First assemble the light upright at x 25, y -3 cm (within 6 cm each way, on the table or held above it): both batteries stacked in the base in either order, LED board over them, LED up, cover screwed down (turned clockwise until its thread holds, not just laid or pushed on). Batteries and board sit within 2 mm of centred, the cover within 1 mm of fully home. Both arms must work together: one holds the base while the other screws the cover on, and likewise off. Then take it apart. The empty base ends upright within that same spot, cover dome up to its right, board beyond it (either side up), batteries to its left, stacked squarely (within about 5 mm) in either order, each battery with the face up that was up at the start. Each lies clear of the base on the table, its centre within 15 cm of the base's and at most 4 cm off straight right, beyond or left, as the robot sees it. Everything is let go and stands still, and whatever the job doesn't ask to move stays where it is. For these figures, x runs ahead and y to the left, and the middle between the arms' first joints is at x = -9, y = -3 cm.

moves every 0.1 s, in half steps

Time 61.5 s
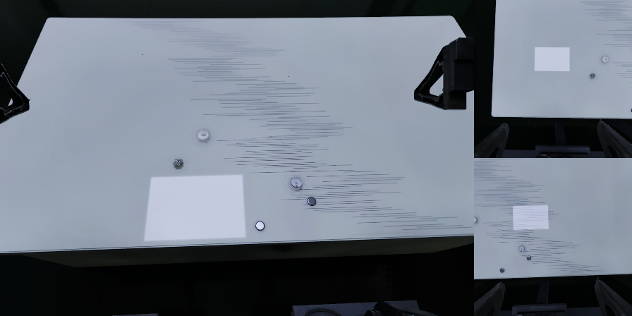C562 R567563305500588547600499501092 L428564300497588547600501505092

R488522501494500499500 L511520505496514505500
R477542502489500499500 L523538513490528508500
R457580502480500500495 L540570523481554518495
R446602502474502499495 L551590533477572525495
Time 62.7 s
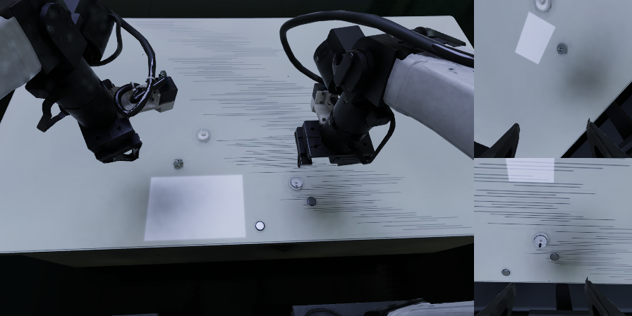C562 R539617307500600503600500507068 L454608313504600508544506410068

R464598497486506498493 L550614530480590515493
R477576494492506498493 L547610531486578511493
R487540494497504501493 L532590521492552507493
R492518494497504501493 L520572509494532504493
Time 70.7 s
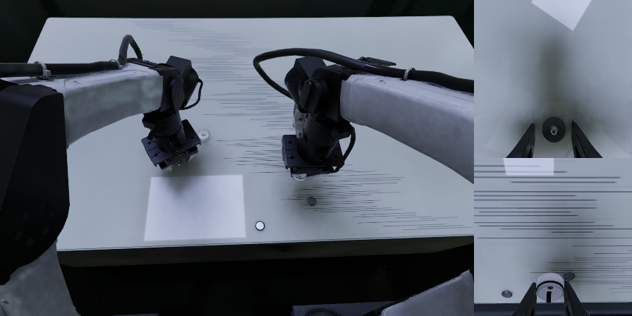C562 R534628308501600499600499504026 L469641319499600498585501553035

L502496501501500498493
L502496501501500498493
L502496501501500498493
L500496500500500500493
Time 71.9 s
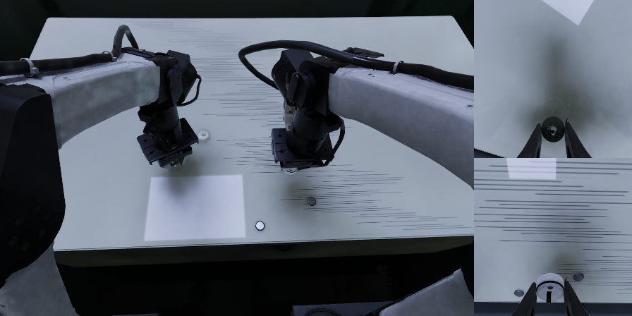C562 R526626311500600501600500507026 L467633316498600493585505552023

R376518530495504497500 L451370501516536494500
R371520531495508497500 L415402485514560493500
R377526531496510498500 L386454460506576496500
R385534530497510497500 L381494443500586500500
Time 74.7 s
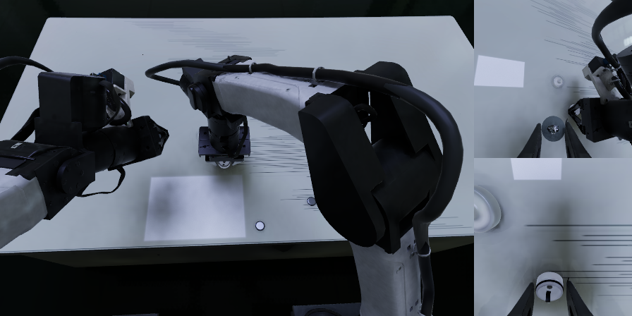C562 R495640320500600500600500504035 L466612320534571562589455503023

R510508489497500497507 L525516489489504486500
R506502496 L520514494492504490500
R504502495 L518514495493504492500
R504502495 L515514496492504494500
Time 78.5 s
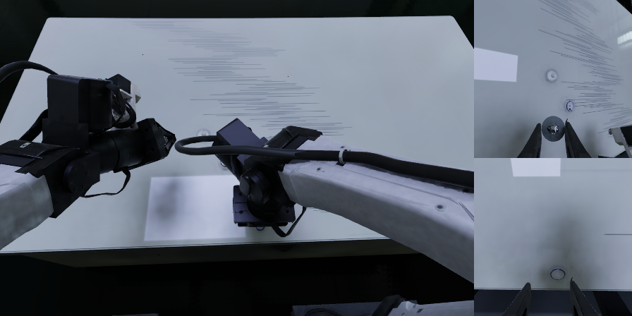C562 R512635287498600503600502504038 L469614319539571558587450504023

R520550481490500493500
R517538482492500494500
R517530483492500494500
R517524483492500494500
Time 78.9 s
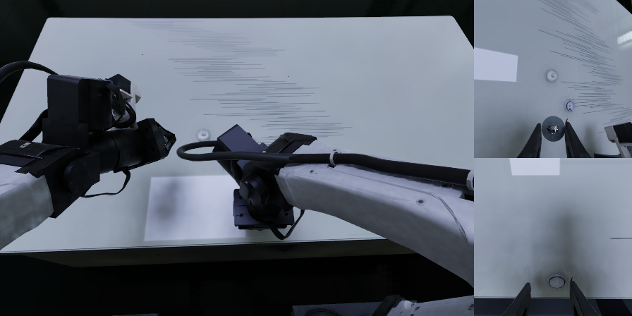C562 R512638286499600502600501504038 L469614319539571558587450504023

R517524483494500495500
R516522485494500495495
R516522485494500495495
R512518488494500495493
R508510493496500498493
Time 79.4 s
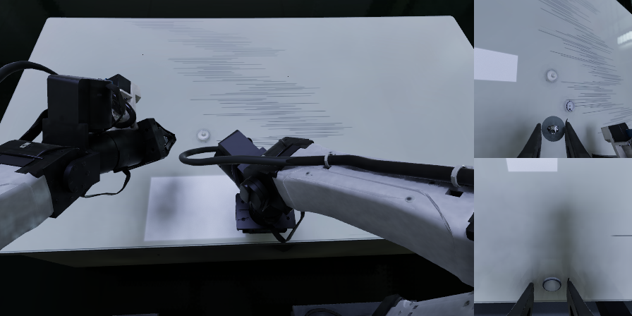C562 R514640284501600499600499504030 L469614319539571558587450504023

R503504497498500499493
R501502498500500500493
R501500498500500500493
R501500498500500500493
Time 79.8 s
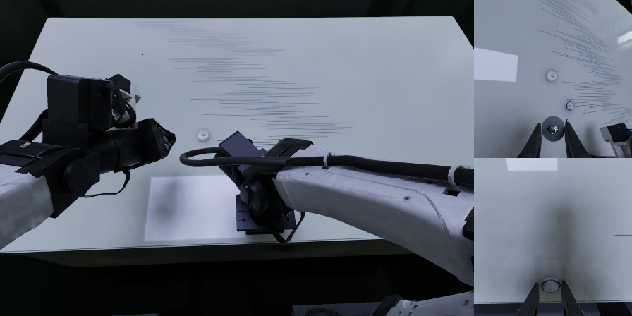C562 R513640284501600499600499504020 L469614319539571558587450504023

R503500499500500500493
R503500499500500500493
R501500498500500500495
R501500498500500500495
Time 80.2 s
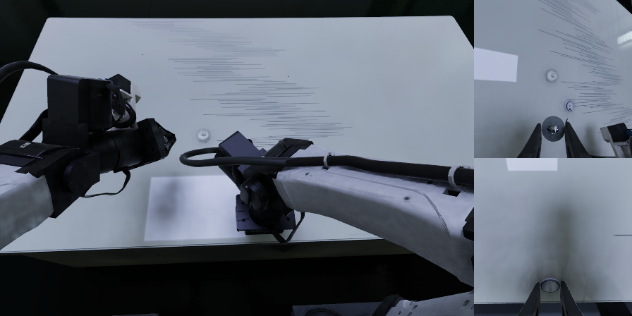C562 R513640284501600499600499504019 L469614319539571558587450504023

R500478500500500500506
R498454504
R475428539
R441404589509500509500
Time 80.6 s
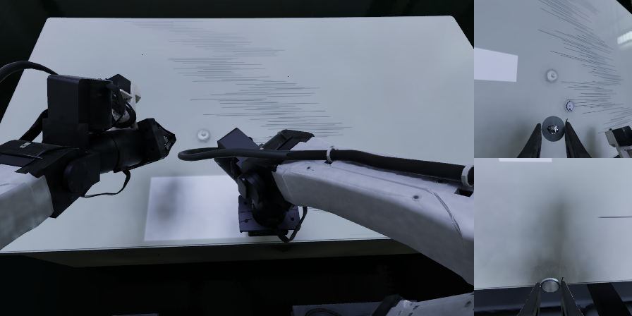C562 R514635284504600495600496504019 L469614319539571558587450504023

R418426629513498510500
R419464641506498505500
R426492635
R428498632
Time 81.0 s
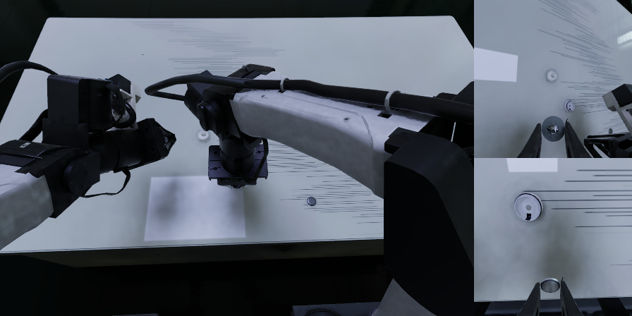C562 R500630305503600497600498504019 L469614319539571558587450504023

R442504605505498504500
R458514580506498505500
R481508546
R491498529
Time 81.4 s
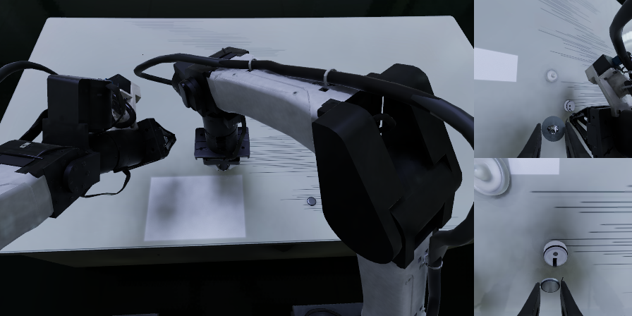C562 R495633314502600497600498504019 L469614319539571558587450504023

R494490522
R493488521
R494488522
R495488520
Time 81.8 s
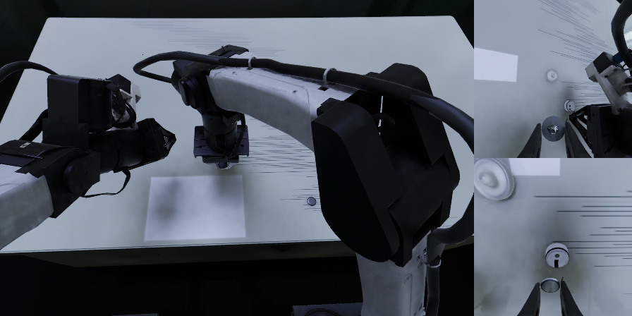C562 R494632316501600498600499504019 L469614319539571558587450504023

R497492516
R498498508
hold
hold
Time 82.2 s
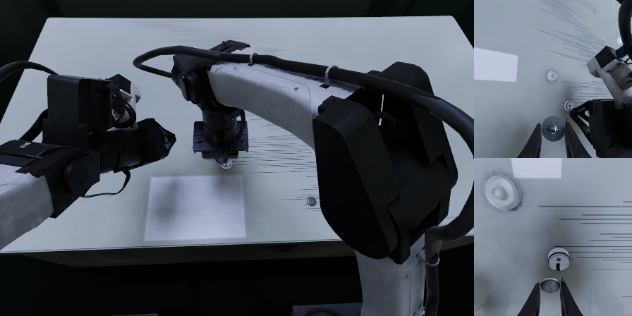C562 R493632317500600499600500504019 L469614319539571558587450504023

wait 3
R508510506
R515518516
R518524513
R515528511
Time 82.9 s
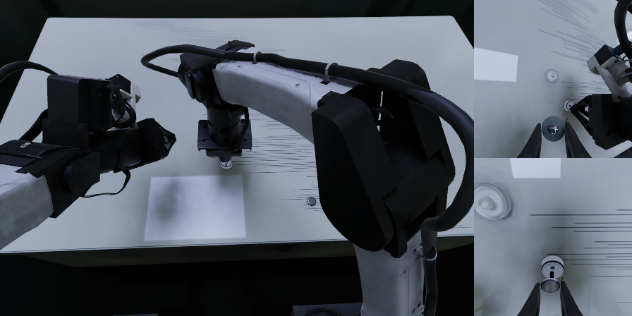C562 R495634320500600499600500504019 L469614319539571558587450504023

R508520502
R507516494
R506514492
R506514492
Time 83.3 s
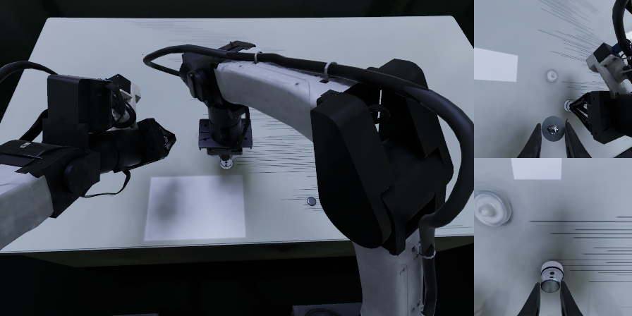C562 R495634321500600500600500504019 L469614319539571558587450504023

R506514492
R506512492
R505506494
R502502496
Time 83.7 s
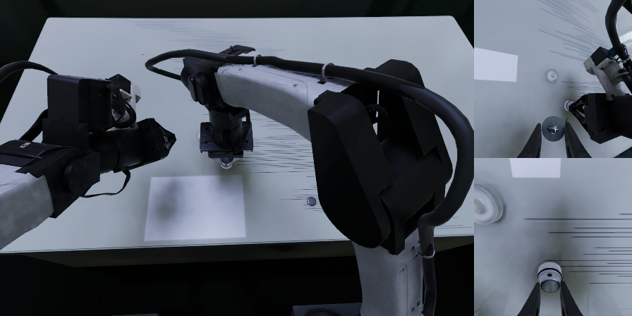C562 R496636320501600498600499504019 L469614319539571558587450504023

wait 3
R499498502
R498496504
R498496504
R497496503
R497496503
R498496504
R498496504
R498496504
R497496503
R497496503
R496496505
R496496505
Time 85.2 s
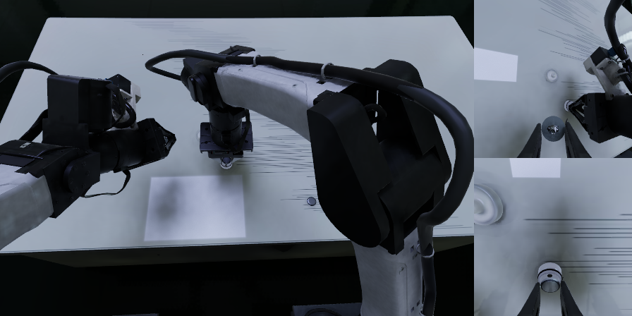C562 R496636320501600498600499504019 L469614319539571558587450504023

R498496504
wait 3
R499502497
R500504496
R501504494
R502504492
R502504492
R502504492
R502504492
R502504492
R502504492
R503504493
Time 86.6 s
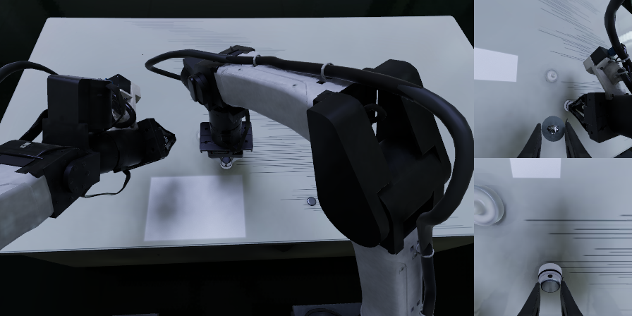C562 R496636320501600498600499504019 L469614319539571558587450504023

R502500496
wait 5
R499496502
R497496503
R497496503
R498496504
R498496504
R498496504
R497496503
R497496503
R497496505
R497496505
R497496505
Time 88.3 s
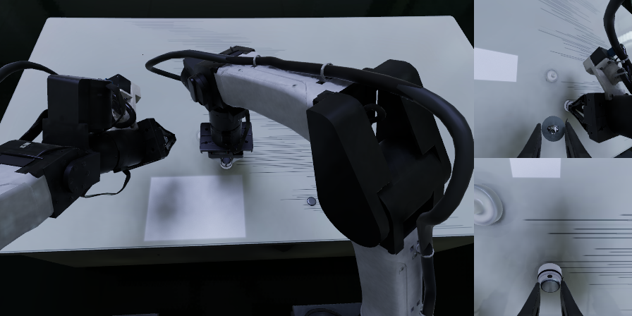C562 R496636320501600498600499504019 L469614319539571558587450504023

hold
hold
hold
hold
hold
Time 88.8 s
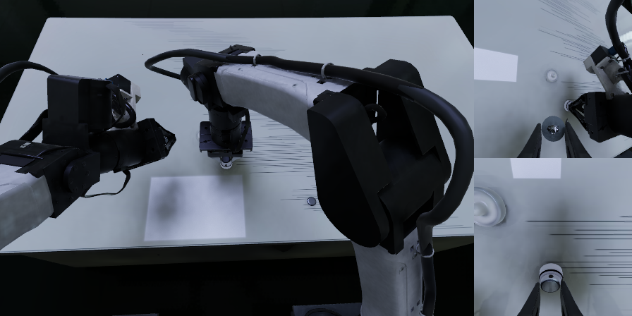C562 R496636320500600499600500504019 L469614319539571558587450504023

R500502500501500498515
R500502500501500498515
R500502500500500500509
hold
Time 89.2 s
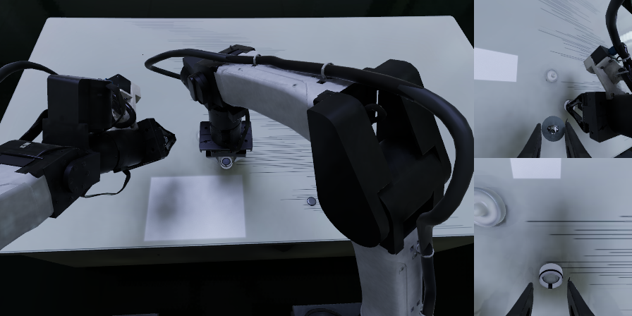C562 R496636320500600499600500504033 L469614319539571558587450504023

hold
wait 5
R506474496
R512448492
R547438480
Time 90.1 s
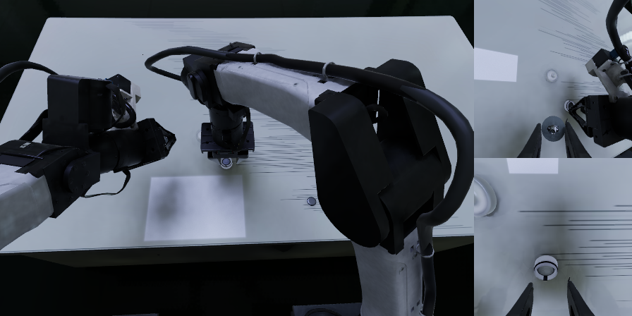C562 R497634318503600496600497504033 L469614319539571558587450504023

R577434467507500503500
R613450451507500503505
R630476443504498502505
R636498435500494500505
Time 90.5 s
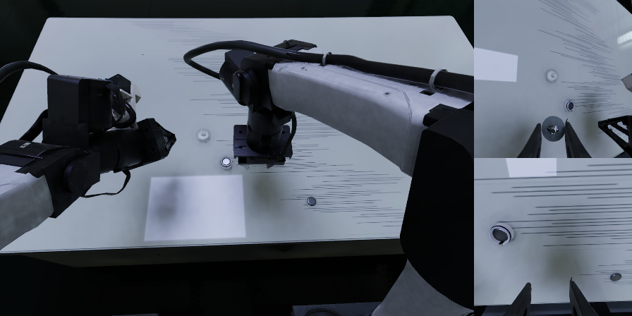C562 R515627310501600498600499501038 L469614319539571558587450504023

R635504433500492500500
R625506435502492501500
R619508438502490501500
R589522451502490501500
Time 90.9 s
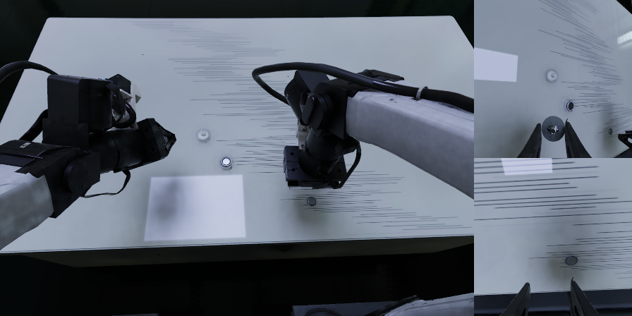C562 R536628300501600498600499499040 L469614319539571558587450504023

R563532463502488501500
R531526475500488500500
R517514483498490499500
R506504492500494500500
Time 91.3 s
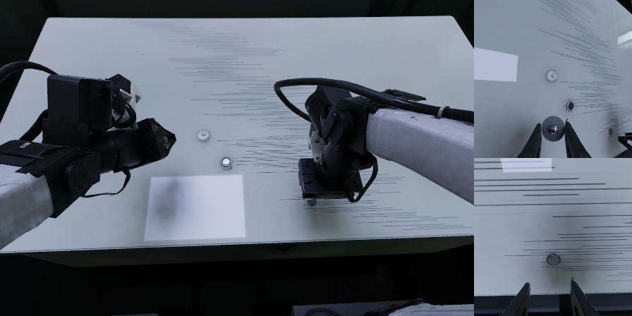C562 R541631297501600498600499503040 L469614319539571558587450504023

R505502494
R505502494
R505502494
R505502494
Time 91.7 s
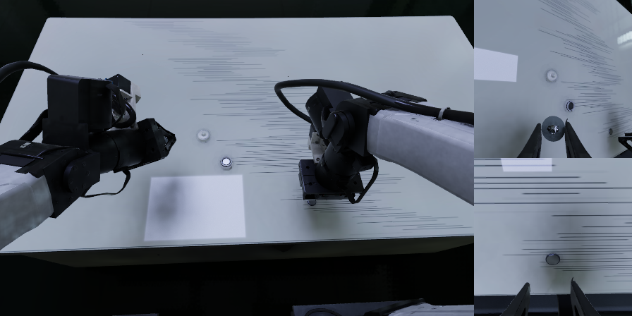C562 R541631297501600498600499504040 L469614319539571558587450504023

R504500495
hold
hold
hold
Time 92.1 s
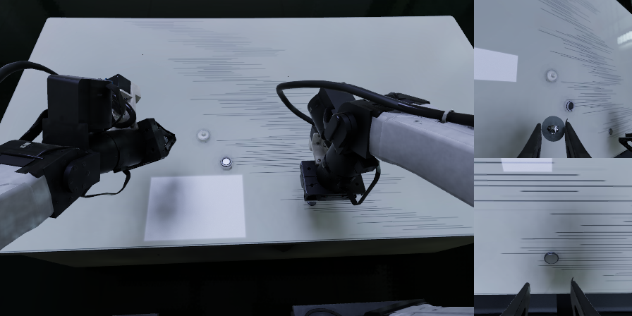C562 R542631296501600498600499504040 L469614319539571558587450504023

hold
R500516504
R501532507
R503542503
R503550497494500499500
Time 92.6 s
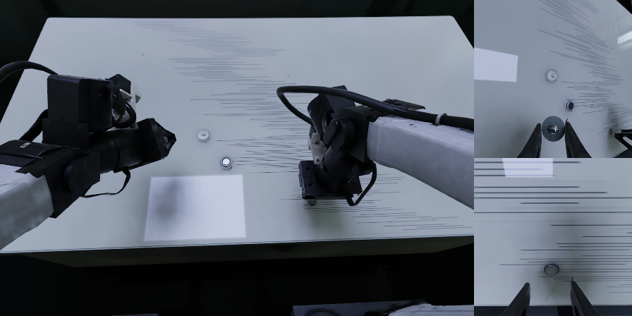C562 R542635299500600502600500504040 L469614319539571558587450504023

R503546493492498498500
R502540492492498498500
R502528492494500499500
R502518492494500499500
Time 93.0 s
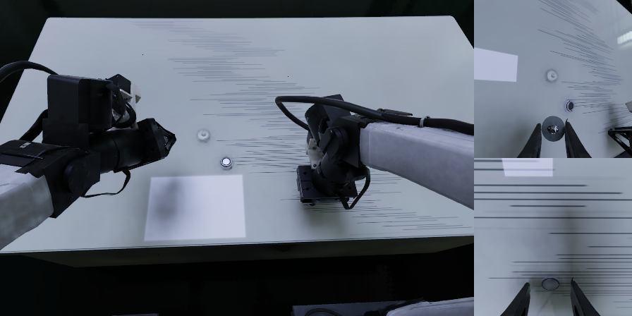C562 R542639299500600501600500504040 L469614319539571558587450504023

R502512492494500499500
R501512494494500499500
R501512494494500499495
R499512493494500499495
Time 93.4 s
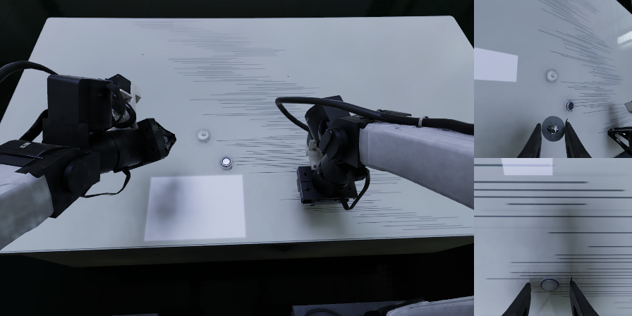C562 R542640298500600500600500504037 L469614319539571558587450504023

R500508496496500500493
R499504497497500501493
R499502497497500501493
R498502499497500501493
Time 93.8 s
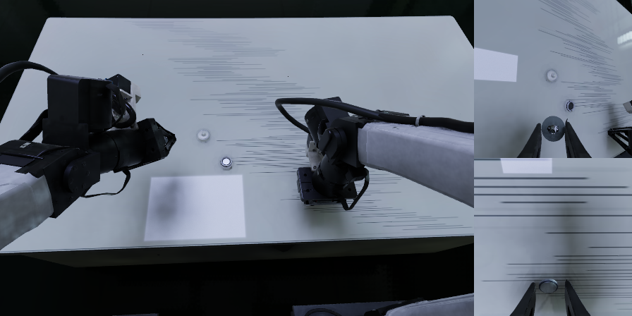C562 R543640298501600499600499504027 L469614319539571558587450504023

R496502498499500502493
R496502498499500502493
R496502498500500500493
R498502499500500500493
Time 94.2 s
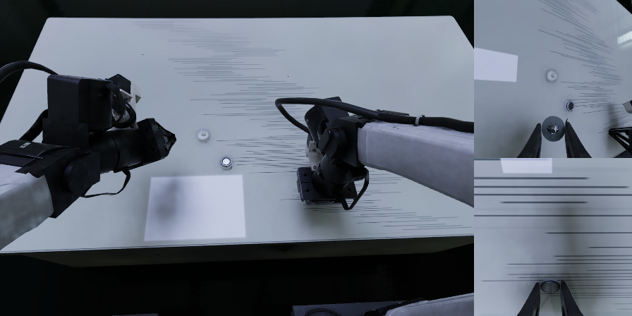C562 R543640298501600499600499504019 L469614319539571558587450504023

R498502499500500500493
R498502499500500500495
R498502499498500499495
R496478500500500500506
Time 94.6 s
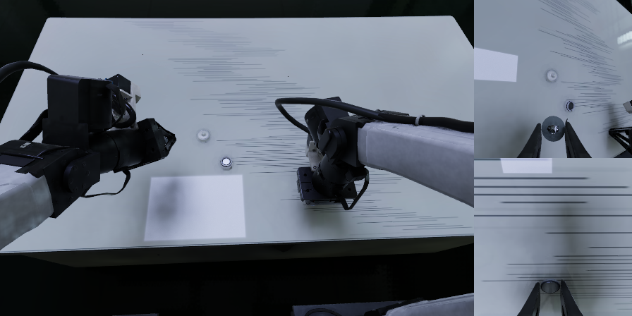C562 R543640298501600499600499504019 L469614319539571558587450504023

R495454502
R462426524
R427404561512500503500
R389424583516502503500
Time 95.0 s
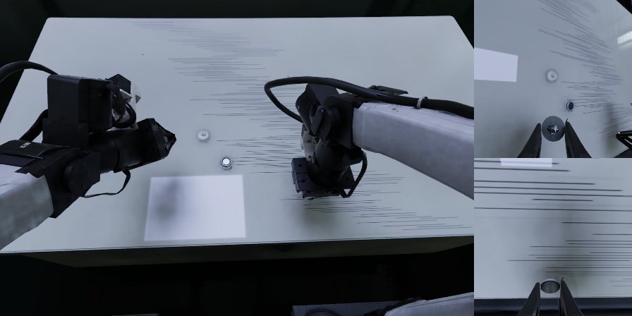C562 R537631300502600496600498507019 L469614319539571558587450504023

R371458583512506503500
R364484574504508502500
R363488573504510502500
R363486576507510503500
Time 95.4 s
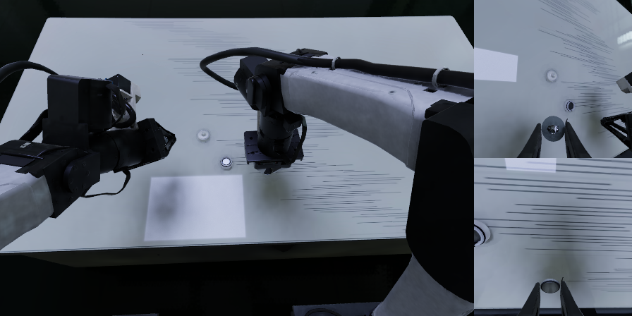C562 R515630313502600496600498508019 L469614319539571558587450504023

R368486571507510503500
R400498555507510503500
R426508541507508503500
R459502521505508503500
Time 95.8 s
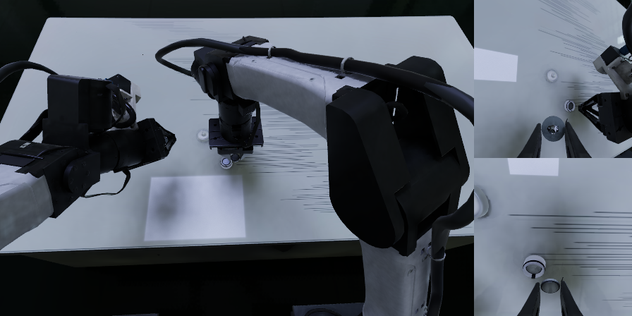C562 R500633320503600497600498506019 L469614319539571558587450504023

R474490514505506504500
R482482509505504504500
R482480509505502504500
R483482508505502503500
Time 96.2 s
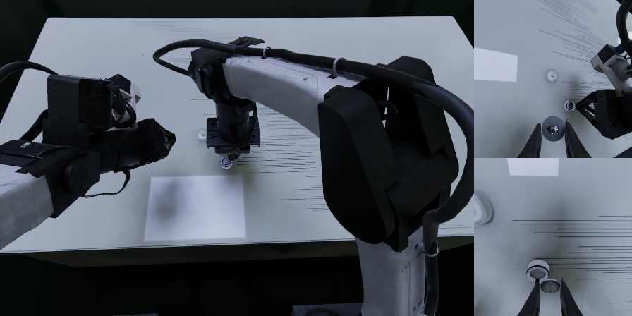C562 R499634321502600497600498505019 L469614319539571558587450504023

R483484508505502503500
R488488503
R493492501
R497494501
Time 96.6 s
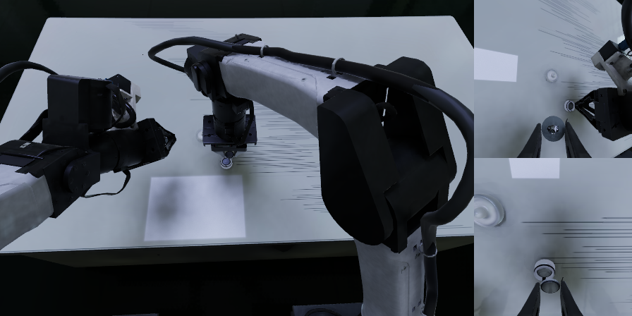C562 R498632322501600499600499504019 L469614319539571558587450504023

R499494502
R499496502
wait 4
R495506496
R492516490
R493522486
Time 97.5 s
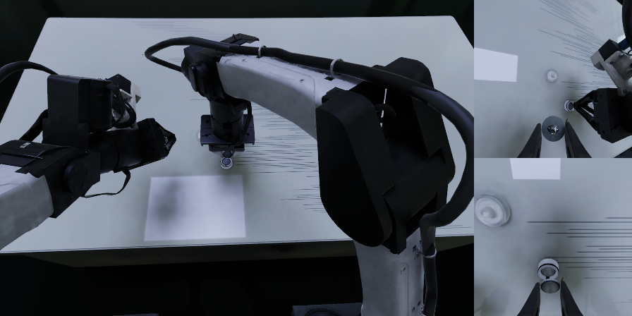C562 R496632322501600500600499505019 L469614319539571558587450504023

R498530486
R504526486
R508522488
R510520489
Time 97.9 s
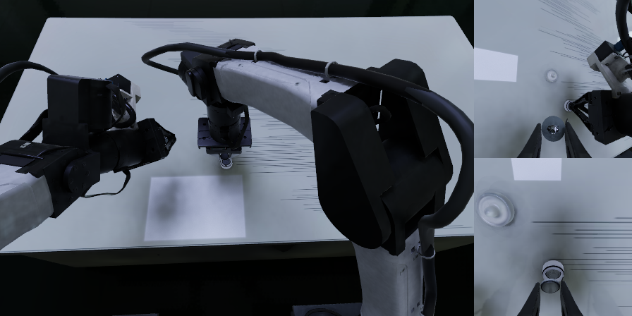C562 R495634321500600500600500505019 L469614319539571558587450504023

R510520489
R510518489
R510518489
R506514492
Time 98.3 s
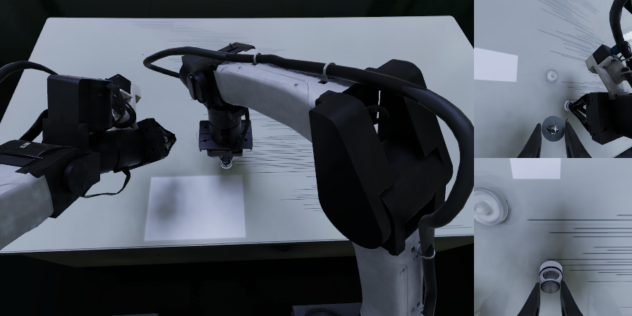C562 R496635320501600499600499504019 L469614319539571558587450504023

R504508495
R503506499
R503504499
hold
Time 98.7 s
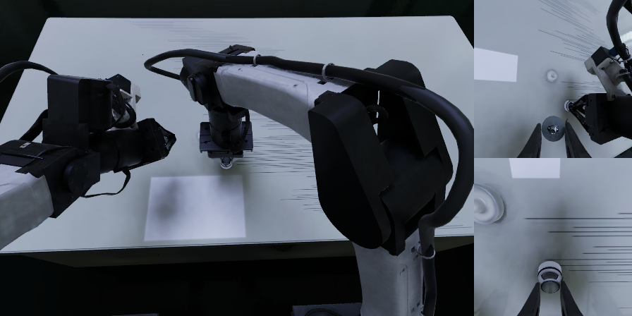C562 R496636320501600499600499504019 L469614319539571558587450504023

hold
R499502502
R498500504
R498500504
R497496505
R497494505
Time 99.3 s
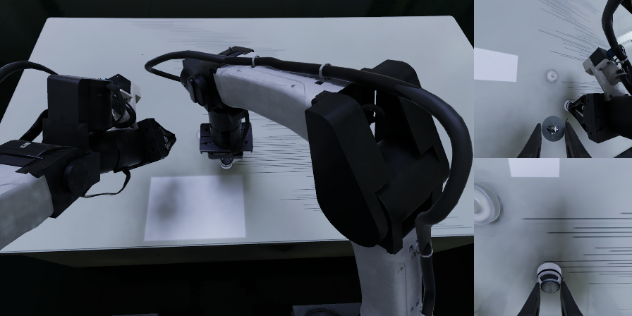C562 R496636320502600498600498504019 L469614319539571558587450504023

R497492505
R497492505
R497492505
R497492507
R497492507
R497494505
hold
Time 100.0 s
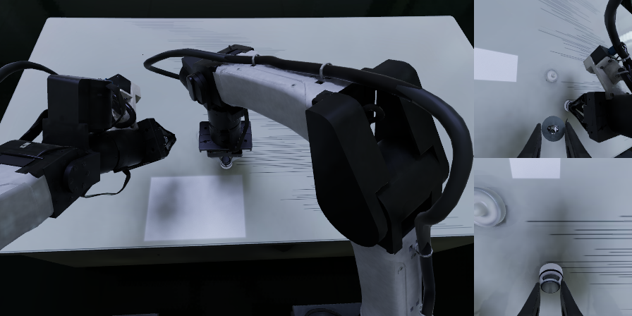C562 R496636320501600499600499504019 L469614319539571558587450504023

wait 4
R501502498
R503502499
R503502497
R503502497
R504502495
R504502495
R504502495
R504502495
R504502495
R504502495
R503502495
hold
hold
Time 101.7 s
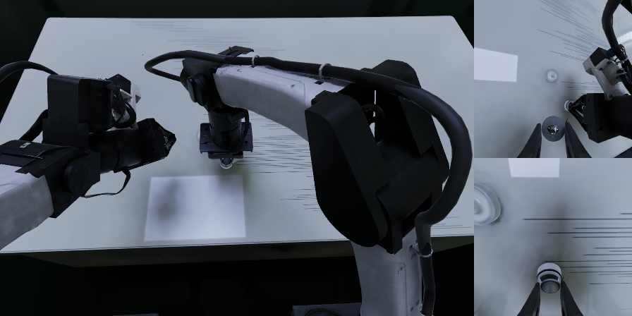C562 R496636320502600498600498504019 L469614319539571558587450504023

hold
R499496502
R499496502
R499496502
R499496502
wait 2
R498496504
R497494505
R497494505
R496494505
R497494505
R497494505
R497494505
R496494505
R496494505
R495494506
R496496505
R498498504
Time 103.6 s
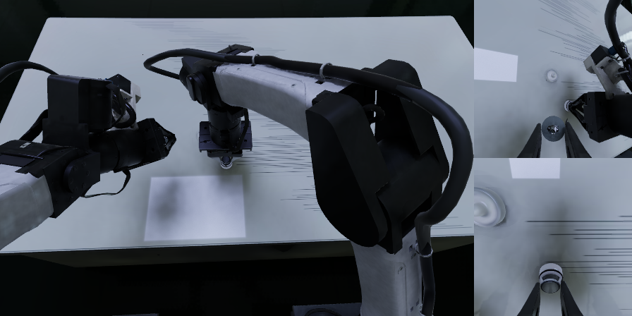C562 R496636320501600499600499504019 L469614319539571558587450504023

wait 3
R501502498
hold
R503502497
R503502497
R502502496
R503502497
R503502497
R502502496
R503502497
R503502497
R503502497
R502502496
R502502496
hold
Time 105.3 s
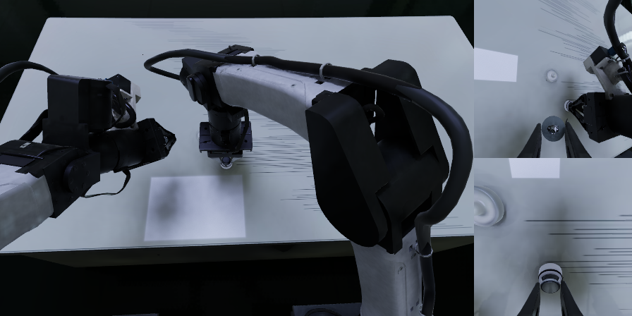C562 R496636320502600499600499504019 L469614319539571558587450504023

hold
hold
hold
R500498500500500500515
R500498500500500500515
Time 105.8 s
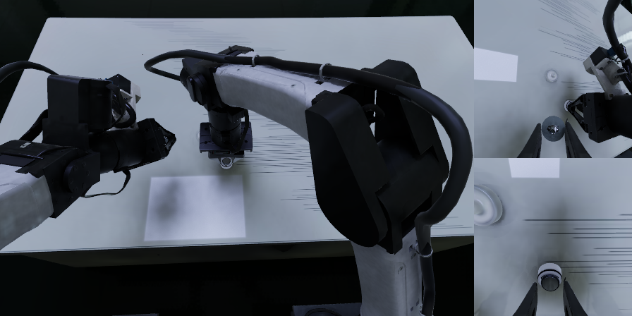C562 R496636320502600498600498504029 L469614319539571558587450504023

R500498500500500500508
hold
hold
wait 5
R500464504505500513500
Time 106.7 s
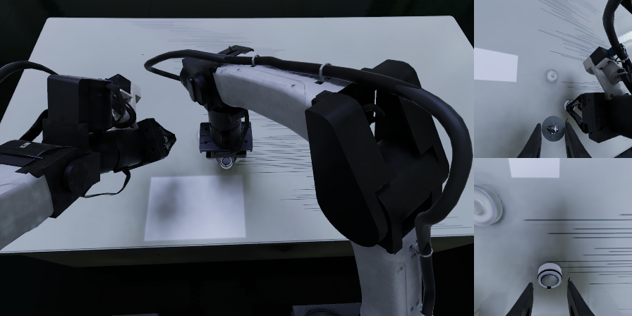C562 R496636320502600499600499504033 L469614319539571558587450504023

R500428504508500521500
R500412504520494551500 L516490508506498478500
R505418509529488575500 L533480513509494456500
R513442500535478582495 L558476512505498423500
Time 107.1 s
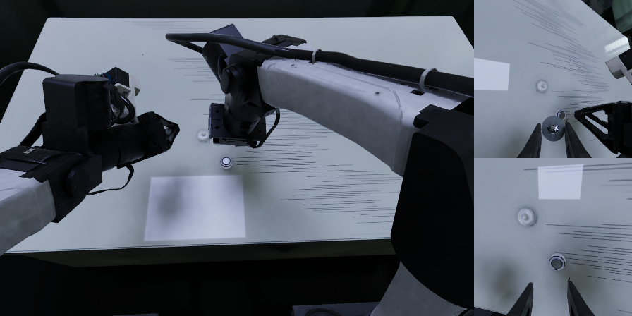C562 R497621324474595519597525507032 L472609324546560566580441498023

R510460489537466581495 L575476504496506399500
R502482477544456576495 L581480500483520390500
R500490476551450570500 L581488491469534391500
R500484471560444561500 L581492487460550402500
